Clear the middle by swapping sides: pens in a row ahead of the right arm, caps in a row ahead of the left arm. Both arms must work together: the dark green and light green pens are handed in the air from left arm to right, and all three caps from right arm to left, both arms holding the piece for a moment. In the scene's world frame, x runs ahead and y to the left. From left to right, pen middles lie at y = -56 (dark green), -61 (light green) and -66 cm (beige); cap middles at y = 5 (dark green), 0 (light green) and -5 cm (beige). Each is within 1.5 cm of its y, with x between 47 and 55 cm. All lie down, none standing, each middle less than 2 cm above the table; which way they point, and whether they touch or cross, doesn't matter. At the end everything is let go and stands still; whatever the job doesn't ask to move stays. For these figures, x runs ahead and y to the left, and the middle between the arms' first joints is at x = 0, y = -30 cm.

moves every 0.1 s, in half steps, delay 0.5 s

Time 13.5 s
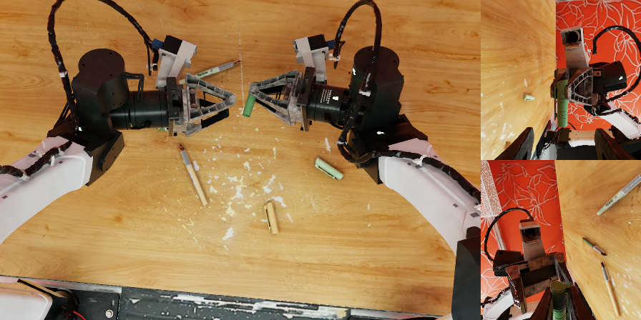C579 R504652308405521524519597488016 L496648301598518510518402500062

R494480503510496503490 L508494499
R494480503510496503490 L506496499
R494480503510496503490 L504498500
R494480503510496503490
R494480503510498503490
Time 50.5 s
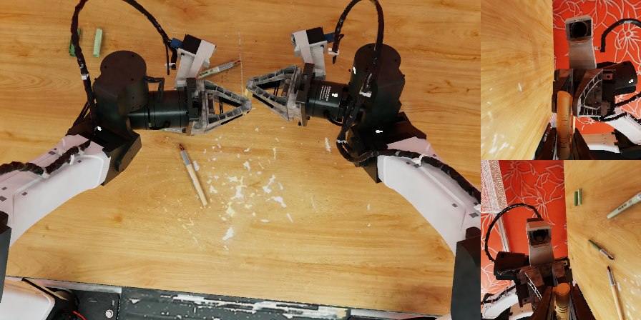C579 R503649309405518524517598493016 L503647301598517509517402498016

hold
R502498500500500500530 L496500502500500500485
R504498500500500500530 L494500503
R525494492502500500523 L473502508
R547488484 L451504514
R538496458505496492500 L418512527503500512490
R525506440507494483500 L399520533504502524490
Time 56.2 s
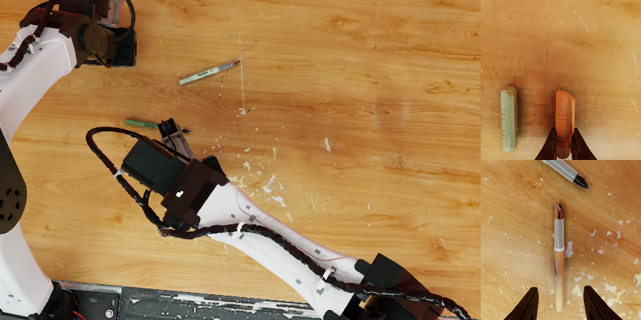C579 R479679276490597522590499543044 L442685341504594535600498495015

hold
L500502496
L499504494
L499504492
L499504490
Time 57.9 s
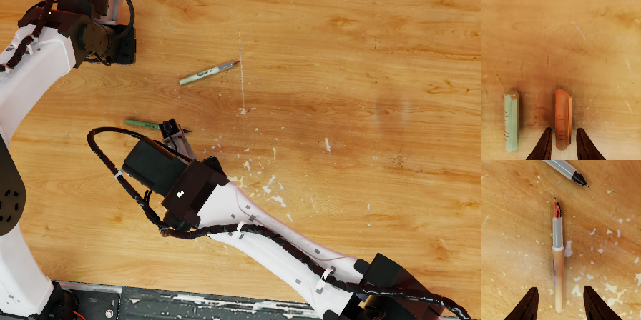C579 R480680275491597522591499542044 L442683343504593537600498495026

R496516500 L499464488
R496522500 L499462488
R496526502 L499458490
R496528502500498500500 L499454492
R496530500 L499452492
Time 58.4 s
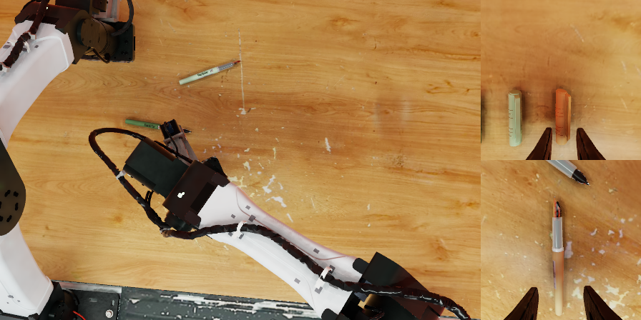C579 R480681276491597522591499542044 L442681343504593536600498495026

R496534500 L499450490
R496534500 L499452488
R496538500 L499448490
R496538500 L499444490
R498538500 L499444492
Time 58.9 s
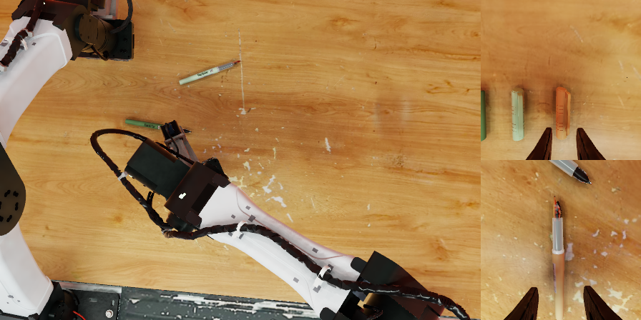C579 R479682276490597522591500542044 L442679343504594535600498495026

R498538500 L499444490
R498538500 L499446490
R500500500500500500500 L500500500500500500500
R500500500 L500500500
hold
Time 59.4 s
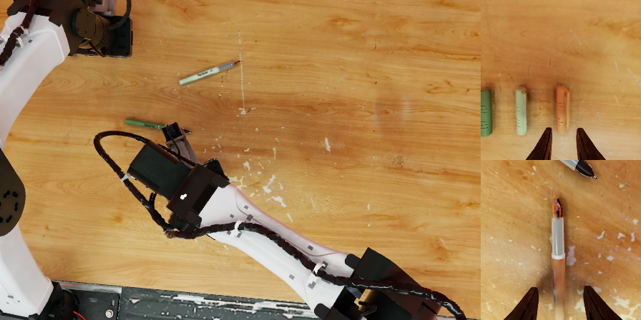C579 R479685276490597523591500542044 L442676343504594534600498495026

L500502496
L499502494
L499502494
R500502498500500500460 L499490494498500500519
R500502500500500500460 L501476494498500500519
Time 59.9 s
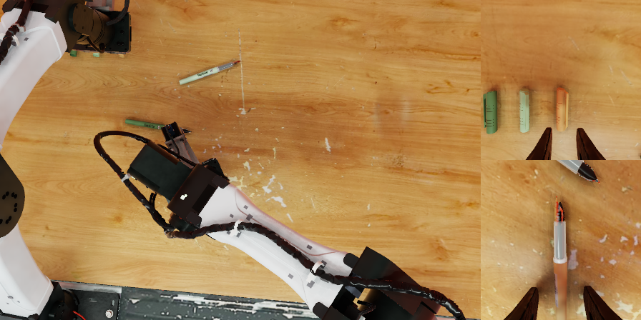C579 R479685276489597523591501541044 L442674343504593535600498495026

R500502500500500500476 L509466493498502500511
R500502500500500500491 L517458488
R500500500500500500491 L528466479496506500500
R500496500500500500491 L538472473494510501500
R500472500 L546476470494514503500
R500448500 L546476474496518502500
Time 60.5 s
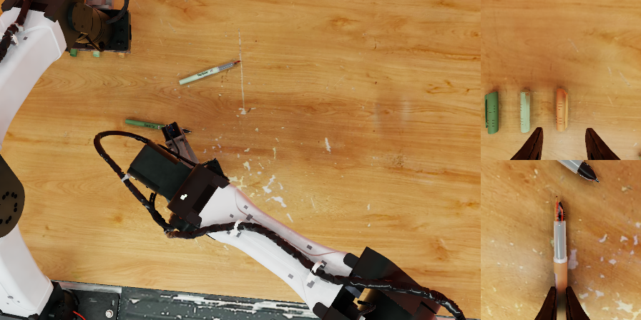C579 R479685276489597523591501541010 L442673344504593536600498495044

R502404504 L548478476496524500500
R507366507 L546482476496528502500
R550366524 L548484476496536500500
R598378538502504504491 L550488475496540500500
R641426550500506500491 L554492473496546500500
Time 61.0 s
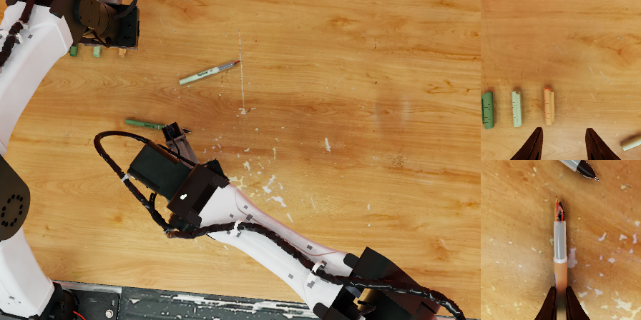C579 R479684276490597522591500541010 L449668343506593536599498489044

R653468553498506498491 L554494473496550500500
R651500547494504497491 L556496473494554501500
R639508548496504500491 L556500473494556501500
R629500555500506504491 L556504473494556501500
R626492559505508508491 L555508467492556501500
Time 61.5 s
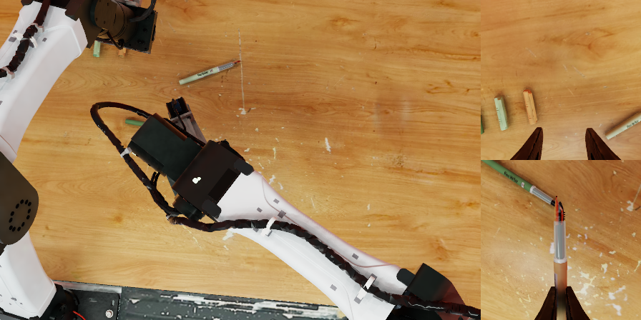C579 R490663284489596526593501536010 L457666342510593535596500472044

R622486565507510507491 L557506467492556501500
R624490565507510507491 L557504467492556501500
R624492565507510507491 L557502467492556501500
R626496565505510506491 L555504465492556501500
R627498569505510506491 L555506463492554501500
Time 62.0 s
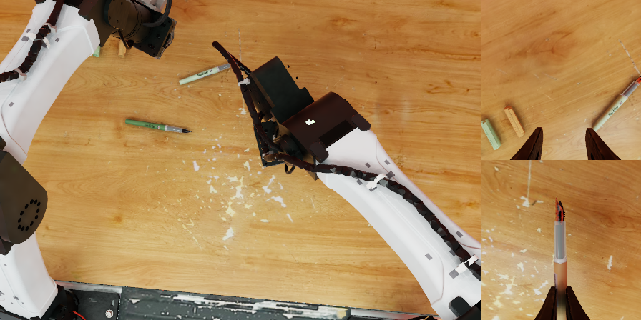C579 R521666294497598521597498523010 L465665340518593532585501448044

R623500575504510504491 L553508461490550501500
R625506573502508504491 L553510461490546499500
R625512569500506504491 L553510461490542499500
R626516567498504504491 L551516461490536499500
R626520565498500504491 L549520462490532499500
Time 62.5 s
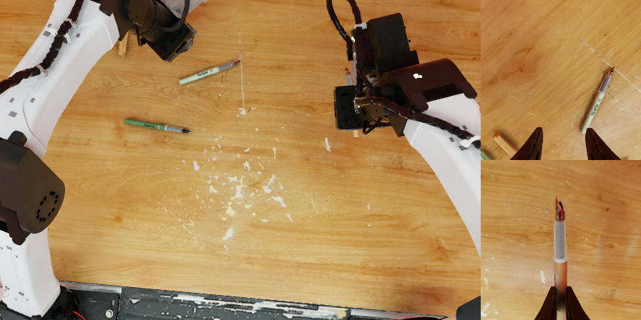C579 R551666306500598522600499506010 L474665339526593525566502425044

R597552552498496504491 L543530464490526499500
R570584538498492504491 L537536467490522499500
R528592522498490504491 L528542471492516499500
R500584522502488504491 L522546478494512497500
R487562517506488503491 L516546480494510497500
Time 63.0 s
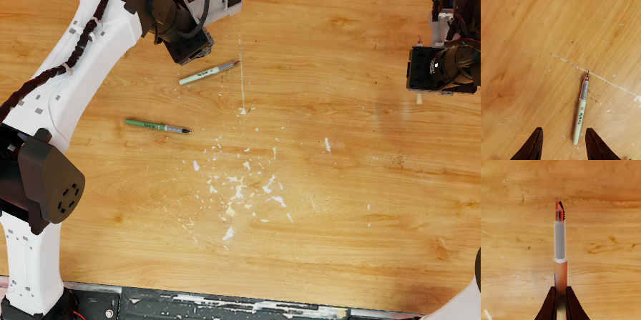C579 R585667323504597524599498490010 L484667336530594518546502411044

R488546519508490503491 L512542481494508497500
R488530519508492503491 L513528483494508497500
R490520519507492505491 L512520481494506497500
R487518513505492506491 L512514481494506497500
R487518509503492506491 L510514479492506497500
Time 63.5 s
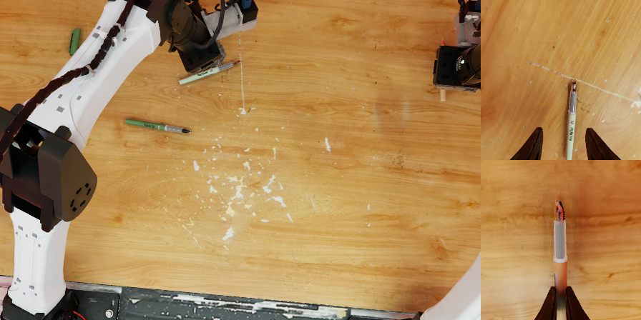C579 R596680325504598520599498488010 L488673334530594514540502408044

R489518509502494504491 L510514477492506497500
R489518507502494504491 L510514475492506497500
R489518507500494504491 L510514475492506499500
R489518507500494504491 L508512475490506499500
R488516505500494504491 L510508477492506497500
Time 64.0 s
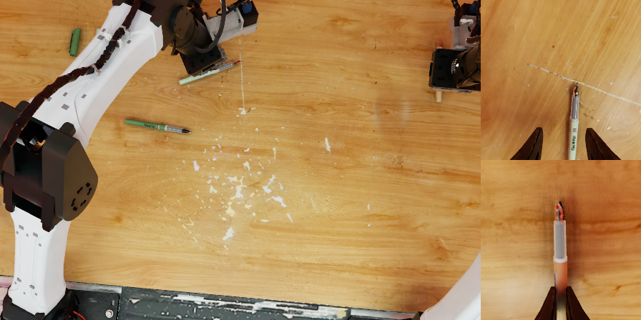C579 R596683326504597522599498489010 L488676335530594515539502408044

R489516507500494504491 L508508477492506497500
R489514507500494504491 L508508477492506497500
R489514507500494504491 L508510477492506497500
R489514507500494504491 L508508477492506499500
R489512507502494504491 L508508477492506499500
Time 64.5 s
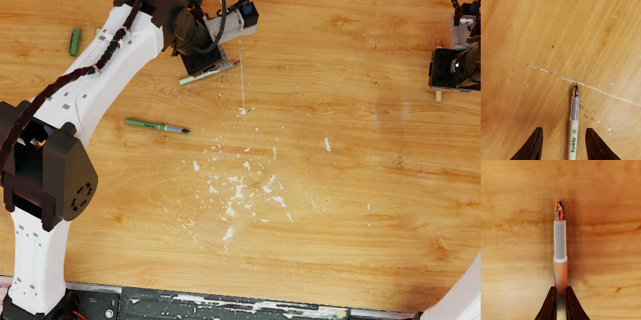C579 R596683326504597522599498489010 L488676335530594515539502408044

R489512507502494504491 L508508477492506499500
R489510507502494504491 L508510477492506499500
R489510507502494504491 L508508477492506499500
R490510505502494504491 L506508477492506499500
R490510505502494504491 L504510478492506499500
R490510505500494502491 L504508480492504499500
R490510505500494502491 L504510480492504499500
R490510505500494502491 L504510480492504499500
R490510505 L504510480492504499500
R490508505 L504510480492504499500
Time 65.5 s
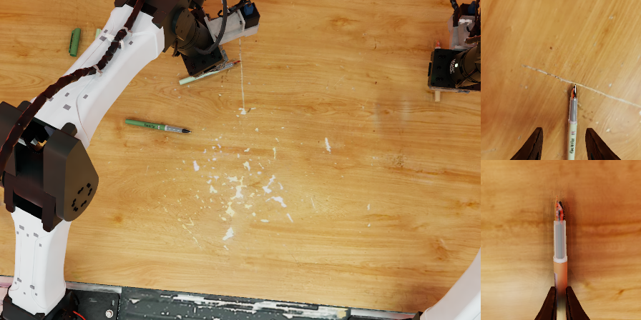C579 R595683327503597522599499490010 L489676334531594515538502408044

R490508505 L504510480492504499500
R490508505 L502508482492504499500
R490508505 L501506486494502501500
R490508505 L499502490
R489512507 L499502494
R489516509 L499502494
R491514509 L497502494
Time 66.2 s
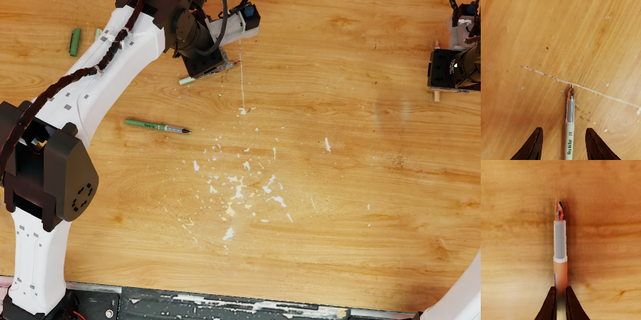C579 R595684327503597522600499490010 L489677333532594513537501407044

R500500500500500500491 L498502496
R500500500 L498502496
hold
hold
R500494498500500500514 L500502498
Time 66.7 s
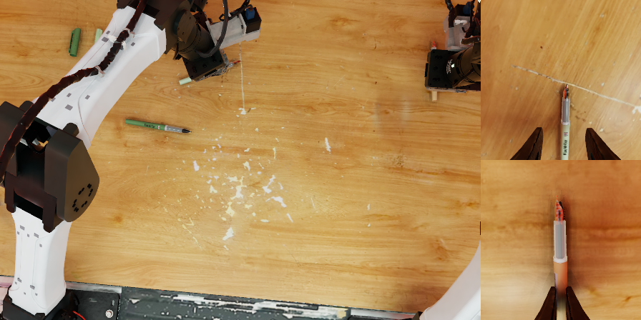C579 R594685327502597523600499492010 L490677332532594512537499407044

R500488498500500500511 L502506498
R500482498500500500508 L502508498
R500476498 L504510498
R500470500 L504512500498502500500
R500470502 L504512502
R500470500 L504512504
R500468498 L504508504
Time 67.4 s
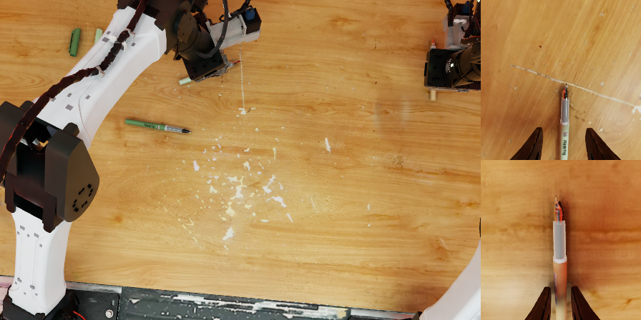C579 R594685328502597523600499492020 L490677332532594512537499407044

R500466498 L507504505
R500462500 L507504505
R500460500 L507508505
R500462500 L507508505
R500462498 L505514506
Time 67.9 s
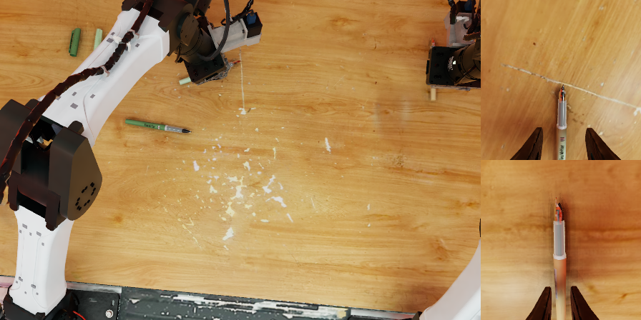C579 R594683328502597522600499492020 L490680331531595510536498407044

R500460498 L505520506
R500458500 L502522504
R500454500 L502524504
R500454500 L502522504
R500456498 L505518506
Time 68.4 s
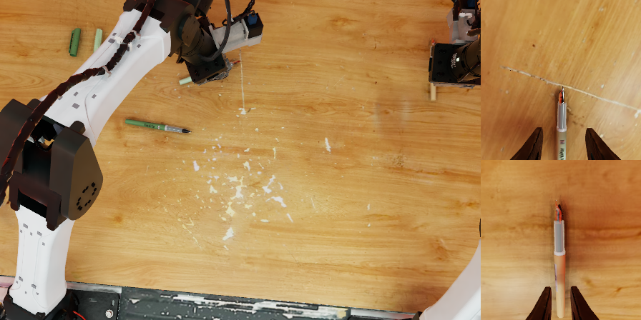C579 R594680328502598522600500492020 L490680331531594510536498407044

R500454498 L505520506
R500452498 L505520508
R500452498 L505522506
R500452500 L502526504
R500500500500500500500 L500500500
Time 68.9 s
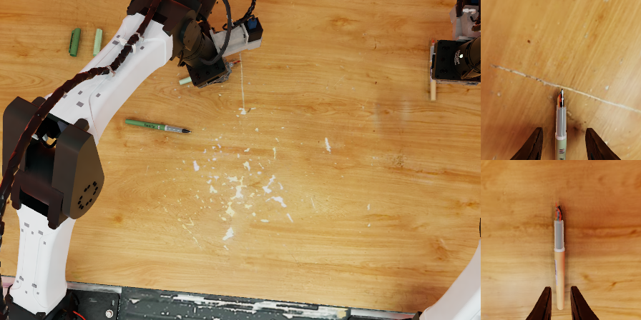C579 R594678328502598521600500492020 L490684331531595510536498407044

R500500500 L500500500500500500500
hold
hold
R498484498500500500540 L500500500500500500460
R496466498500500500540 L500500500500500500460
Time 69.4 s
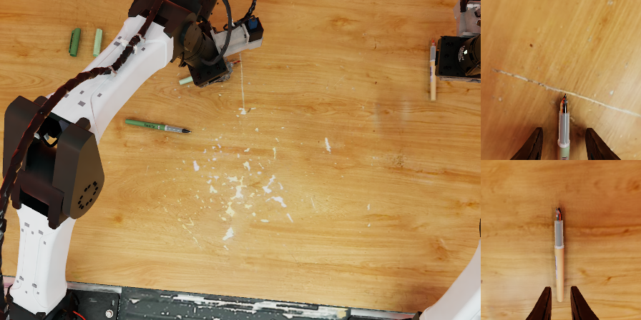C579 R594675328502598521600500492020 L491684332532594511536499407044

R477448488500500502524 L500500500500500500476
R456432480501500506500 L500500500500500500490
R435438466501502512500 L500498500500500500490
R422430459506504518500 L500496498500500500490
R418426455510506527500 L500480498
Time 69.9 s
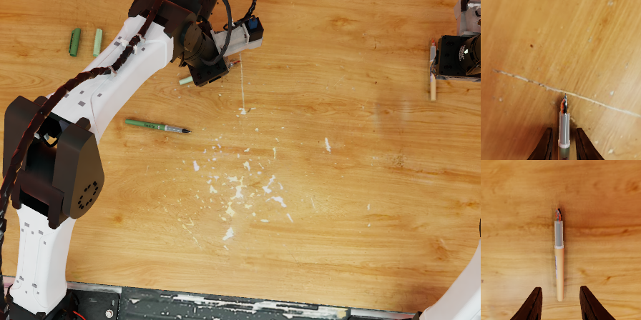C579 R594674328502598521600500492048 L491684332532594511536499407017

R416434453511508533500 L500464500
R414444459512510543500 L500448500
R410450464512510549500 L502432502
R407448468515510557500 L504428500497494490490
R403444470518510563500 L504428496491488485490
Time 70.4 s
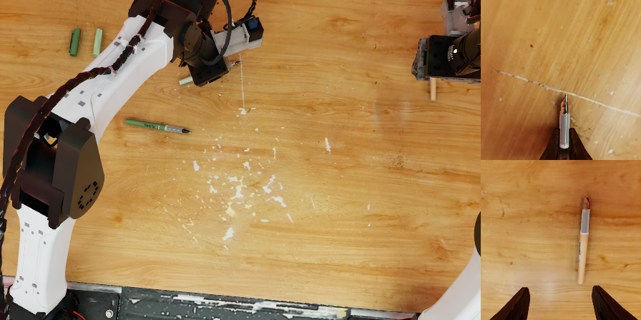C579 R583668323495598520600506495061 L491684332532594511536499407010

R401440473518510569500 L503424490479476470490
R399436475520510570500 L505416490470464456490
R398436477520508572500 L503414486461452445490
R396434477521508574500 L503404486458444435490
R396430481523508574500 L510398479458442431490
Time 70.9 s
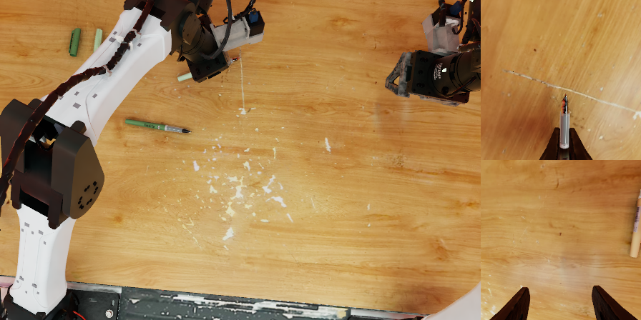C579 R569665315473594521595529491061 L491679331533594509536497407010

R398428481525508574500 L522394482459442427490
R400424483525506574500 L529394485461442423490
R402420485526506572500 L529396487461442421490
R406416486526504568500 L527398490463442421490
R408414486526504564500 L530394497465442421490
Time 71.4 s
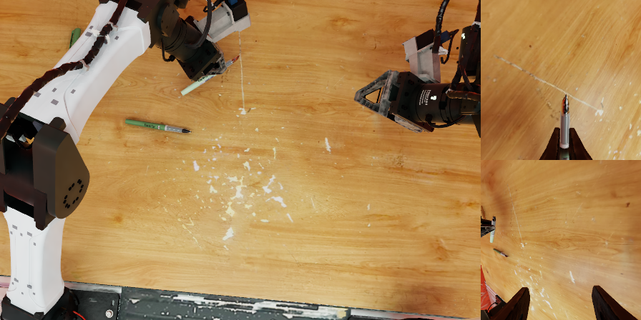C579 R552662307441576528576564487061 L491673327553585498552465422010

R411410488527504556500 L532388501469442420490
R411408488526504548500 L535384507471442420490
R411410496526504540500 L537380509478448428490
R414414504525506534500 L543376508484454433490
R427428517522508524500 L547378504495466446490
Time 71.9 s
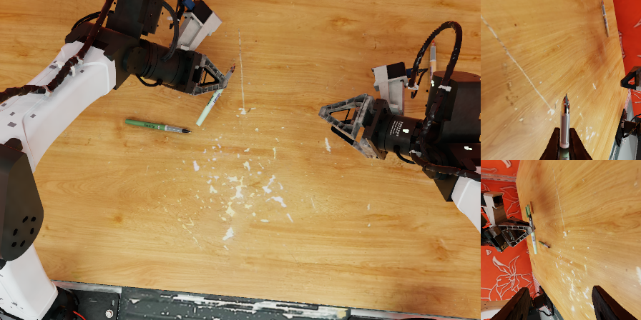C579 R534660299419548535545588485061 L493667317581559500555425463010

R438448526518510519500 L545384506504474457490
R459468532513510513500 L535396513513480469490
R471472535513510509500 L527412514516484478490
R487460531515510509500 L515428515517488484490
R494452527519508508500 L505438516515490489490
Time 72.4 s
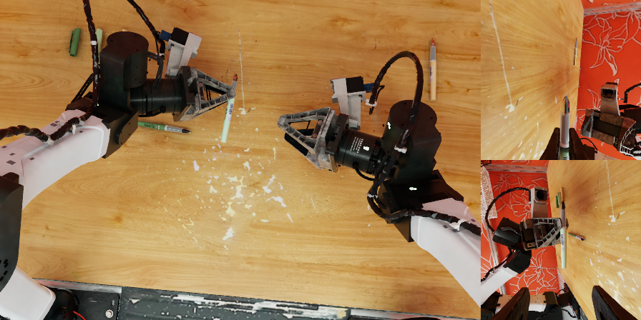C579 R515653294411526536524597490061 L498662311593533517533406503010

R498456520517506507500 L499442516515492489490
R500460518517504507500 L497444516517492490490
R499460516514504505500 L497444514517494490490
R499460516514504505500 L497444514517494490490
R499462514514504505500 L499444514517494490490
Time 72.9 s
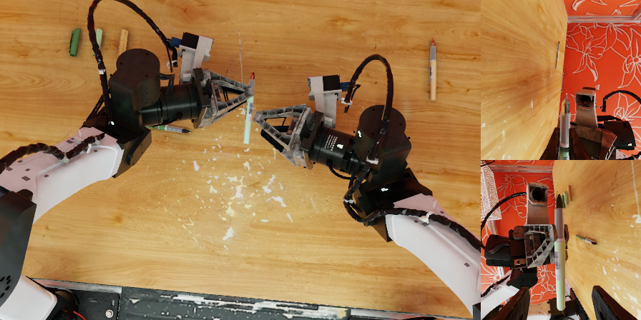C579 R507654296411523538521597490061 L505655310595523523522403508010

R499462514514504505500 L497444514517494490490
R499464512512502505500 L499444514517494490490
R499464512512502505500 L499444514517494490490
R499464512512502505500 L499444514517494490490
R499464512512502505500 L499444514517494490490
R499464512512502505500 L499444514517494490490
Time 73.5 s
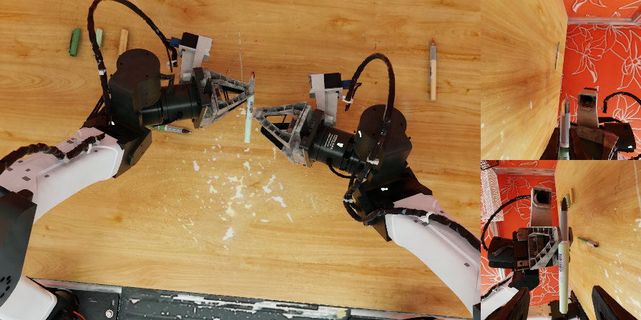C579 R507653297411522540520598491061 L505655310594523523522403509010

R499464512512502505500 L499450512517496490490
R499466510512502505500 L499464508513496493490
R501472508510502505500 L499482506508498497490
R500480504508502503500 L498494504
R500482504506502503500 L498496504
R500484502506502501500 L498496502
R500486502 L498496502
R500486502 L498496502
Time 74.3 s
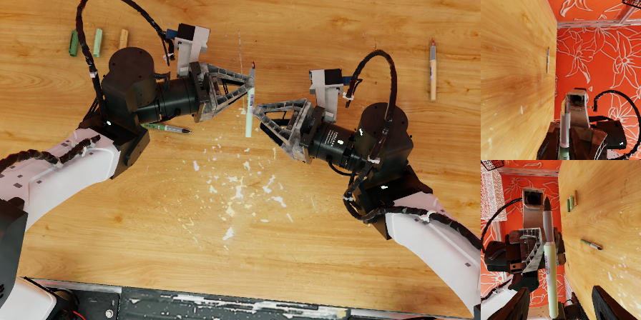C579 R507651298411520540519598493061 L505649311595518527518402502010

R500486502 L498496502
R500488500 L498498502
R500486500
R500486500
R500486500
R491486507504500502493
R479484516504500502493
R476486518504500502486
R478496518500502502486
R489512511496502500486
R495512507496502500486
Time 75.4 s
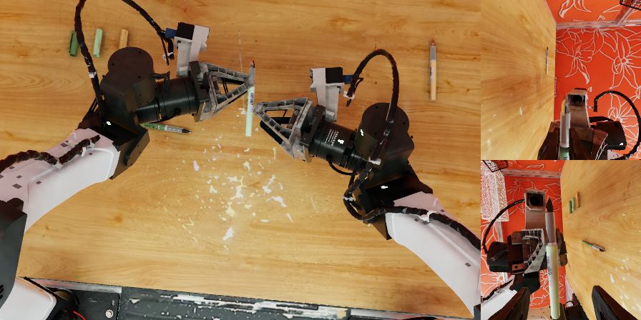C579 R507650298411519541519598494060 L504648311595517527518402502010

R499508506498502500486
R498504504500502500486
R498504504500502500486
R498504504500500500486
R498502502500500500489
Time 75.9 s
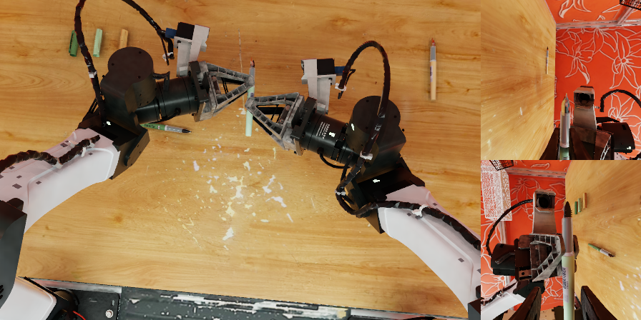C579 R503648300411517541518598497036 L504648311595517527518402501010

R498502502500500500492 L502508500
R498500502500500500493 L502508500
R496500502500500500495 L502508500
R496500502500500500495 L502508500
L502508500
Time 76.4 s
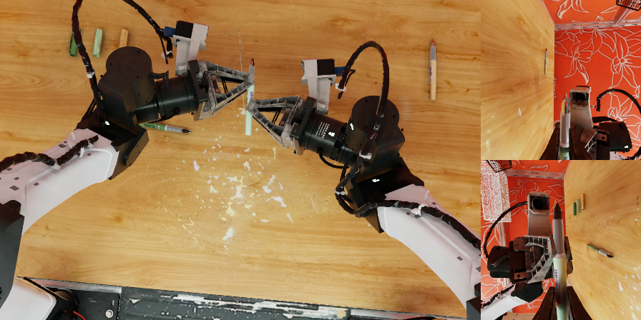C579 R503648301411518542518598496011 L504647311595517528517402500010

L500508502
L500508500
L500508500
L502508500
L502508500
L502508500
L502508500
L504506500
L504508498
L504508498
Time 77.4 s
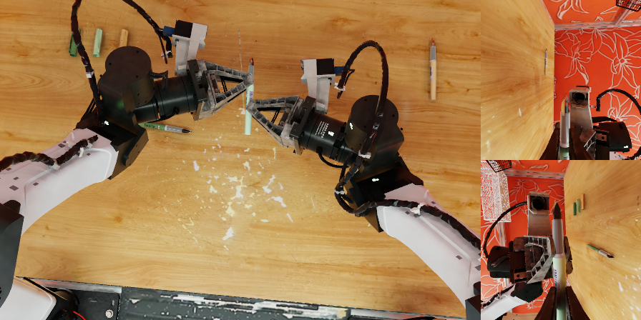C579 R503648301411518542518598496010 L504647312595517528517402500010

L504508498
L504506498
L504508498
R502500500500500500490 L502506498498502500535
R506500501 L500506498498502500535
R529502507 L479504492498502500527
R556508515 L459500486
R588518524499500492491 L440504477491496507500
R615524530499498484491 L424500477485490511500
R621534529497496468491 L422506477470478523500
R621544523494492454491 L422522479457468534500
R618556514488488435491 L420548481440456546500
R619570506483488421491 L414568486430450552500
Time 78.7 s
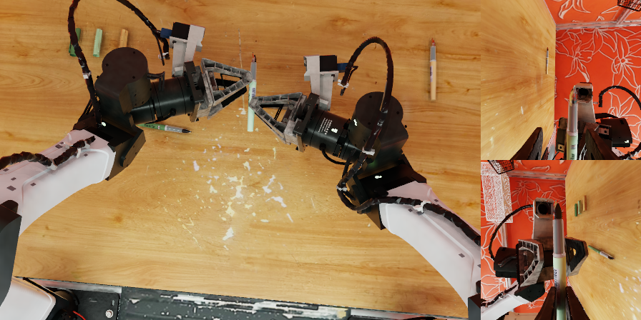C579 R508647304412517543517598496010 L500648311594518529518402502044

R620588497476488410491 L409574490427444557500
R627608489467492403491 L405576488425442559500
R637614484463496399491 L400576483423438559500
R643606481465496397491 L400574477423438559500
R647596483467496399491 L399578471421438559500
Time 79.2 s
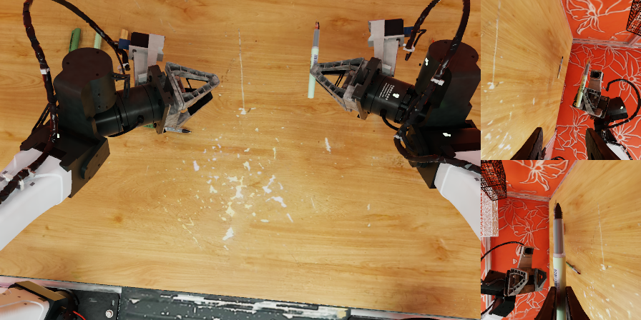C579 R532646318421537548543590501010 L487647308583540539532409525044

R651586487469498400491 L397588465417436562500
R654586490470500410491 L398594459417436562500
R652588493473500420491 L400592455417436562500
R629606489474500438491 L409592452425442557500
R605620483478500454491 L417592449432448552500
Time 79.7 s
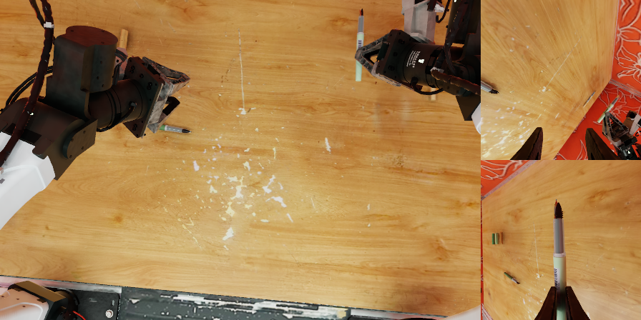C579 R551655326451575545583556496010 L475652310554573541541434563044

R568612480481498472491 L433588448447460541500
R544602478486498483491 L446580453461470532500
R526580478489498491491 L458562462474480520500
R520564478492498495491 L465552467481486516500
R518548478492500497491 L469542469483488514500
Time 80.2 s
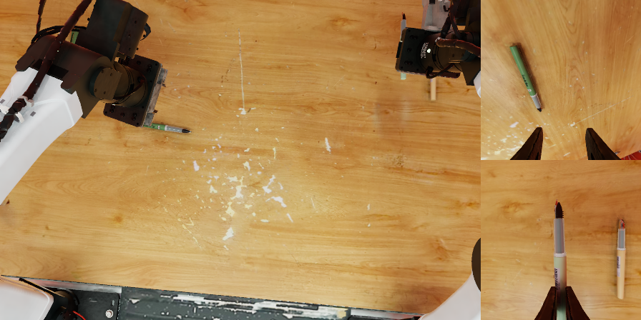C579 R574668331493592538599511492010 L463665310518597517529478593044

R516538476490500499491 L471536470483490512500
R514536473488500499491 L473530472485490511500
R513536469488500499491 L473528470483490512500
R515534467486500499491 L473528470483490512500
R513534467486500499491 L475528468483492512500
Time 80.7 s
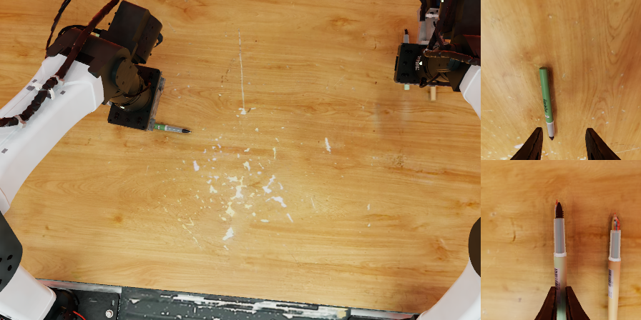C579 R580680331501593536600501492010 L458675308506600506520493598044

R513534465486500499491 L475528468483492512500
R513534465486500501491 L475528468483492512500
R513534467486502501491 L475528468483492510500
R513534465486500501491 L475528468483492510500
R513534465486500501491 L475528468483492510500
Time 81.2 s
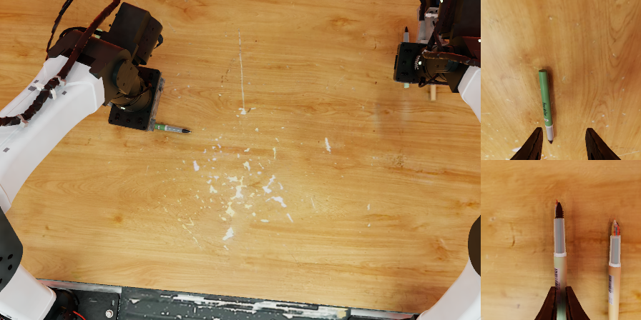C579 R580681332502593538600501493010 L458676308506600507520492598044

R513534465486502501491 L475526468481492510500
R513534465486502501491 L475526466481492512500
R513534465486502501491 L477524468483492510500
R513534465486502501491 L479518472485494509500
R513532465486502501491 L479516472487494509500
R513532465486502501491 L482516474487494509500
R509526471488500501491 L482516474487494509500
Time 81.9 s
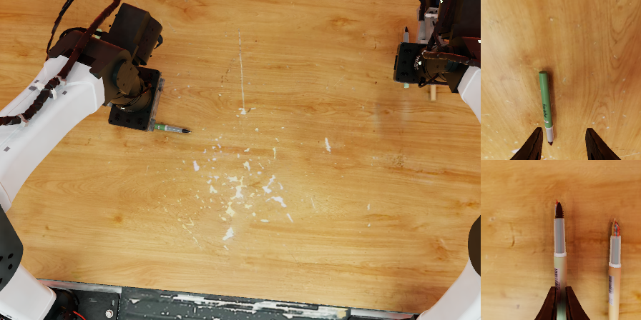C579 R580681332502593538600501493010 L457677308505600506519493598044

R510522475488500501491 L482516474487496507500
R510522475488500501491 L482516474487496507500
R508522475488500501491 L482516474487496507500
R508522475488500501491 L482516474487496507500
R508522475488500501491 L482514474487496507500
